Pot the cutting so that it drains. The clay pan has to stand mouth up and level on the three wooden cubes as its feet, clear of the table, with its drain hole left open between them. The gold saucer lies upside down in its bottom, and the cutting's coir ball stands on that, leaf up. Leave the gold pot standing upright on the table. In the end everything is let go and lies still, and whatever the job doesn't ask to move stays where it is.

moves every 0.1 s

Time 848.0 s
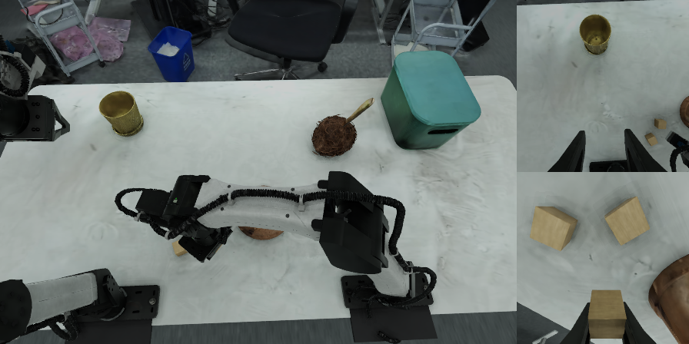C562 R470671291503600496561501579029 L404612331501588548600499499039

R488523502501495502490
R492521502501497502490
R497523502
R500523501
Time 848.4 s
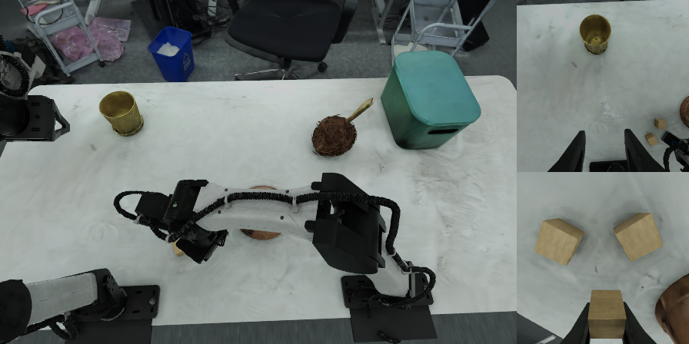C562 R468674292500600497560503580029 L404612331501588548600499499039

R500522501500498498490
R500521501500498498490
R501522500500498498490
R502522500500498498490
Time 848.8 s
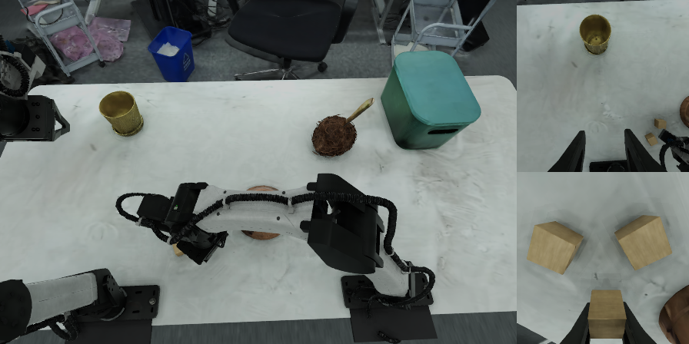C562 R468677292499600497560503580029 L404612331501588548600499499039

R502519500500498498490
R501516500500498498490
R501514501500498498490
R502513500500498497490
